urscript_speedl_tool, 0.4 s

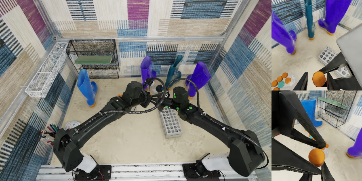R 80 641 452, -83 29 47, 49 0 87, 15. L 69 608 454, 59 51 62, 72 0 -69, 31. Camera 889, -1 78 62, 100 1 0

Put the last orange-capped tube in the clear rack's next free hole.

speedl(in_tool([-0.002, -0.001, 0.000, 0.00, 0.00, 0.00]), a=5) # right
rq_move(233) # right
speedl(in_tool([0.000, 0.001, -0.001, 0.00, 0.00, 0.00]), a=5) # left
rq_move(170) # left
